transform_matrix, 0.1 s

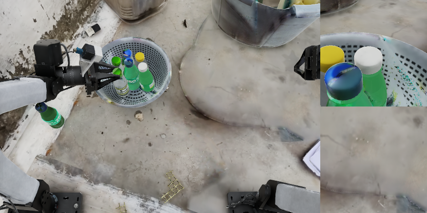R 275 -354 305, 44 0 -90, -1 -100 -1, 61. L 368 122 138, 24 -94 -25, -97 -25 2, 28. Camera -19 -6 742, 41 -1 -91, -1 -100 1
right matrix: 0.900 -0.010 0.436 0.275 -0.013 -1.000 0.003 -0.354 0.436 -0.009 -0.900 0.305; gripper: 0.061
left matrix: 0.076 -0.968 0.240 0.368 -0.234 -0.251 -0.939 0.122 0.969 0.015 -0.246 0.138; gripper: 0.028

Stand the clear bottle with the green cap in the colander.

right matrix: 0.899 -0.010 0.437 0.275 -0.013 -1.000 0.003 -0.354 0.437 -0.008 -0.899 0.305
left matrix: 0.094 -0.964 0.250 0.370 -0.250 -0.266 -0.931 0.122 0.964 0.025 -0.266 0.128; gripper: 0.023
